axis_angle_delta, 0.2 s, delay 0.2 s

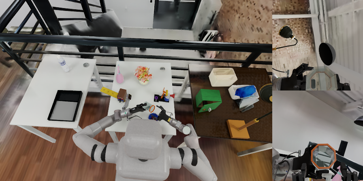R 318 -92 267, 35 86 38, 80 -49 35, 69. L 355 -27 272, 14 -86 49, -8 49 87, 54. Camera -130 26 1279, 52 3 -85, 5 -100 0

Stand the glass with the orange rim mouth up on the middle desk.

right position: 1.2 2.9 1.6; rotation: 0.62 -0.79 0.03 0.6; gripper: 7.0
left position: 0.0 0.0 0.0; rotation: 0.31 -0.87 0.38 0.1; gripper: 3.9
